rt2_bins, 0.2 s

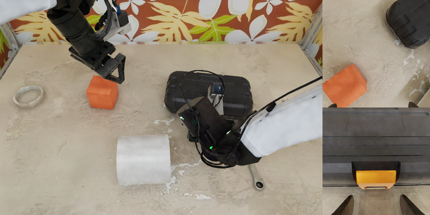R 335 -115 30, 79 -13 -59, -16 -99 1, 61. L 404 147 152, 17 -29 -94, -70 -71 9, 92. Camera -53 28 542, 65 -2 -76, -2 -100 1

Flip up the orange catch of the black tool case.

0 128 128 128 128 128 128 91 128 128 128 128 128 128 1
